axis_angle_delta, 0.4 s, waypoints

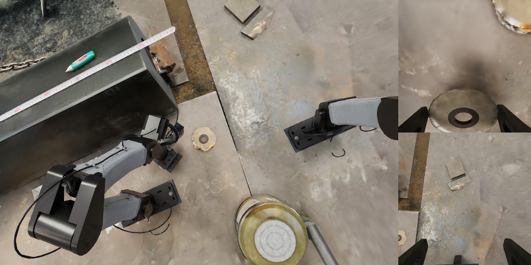R 271 -349 415, 48 -2 -88, -3 -100 1, 92. L 132 197 44, -2 3 -100, -86 -52 0, 82. Camera -3 -10 855, 19 8 -98, -40 -90 -15

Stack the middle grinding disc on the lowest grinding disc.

right position: 0.0 0.0 0.0
left position: -0.2 -10.3 1.4; rotation: -0.69 -0.60 -0.41 2.6; gripper: 4.1
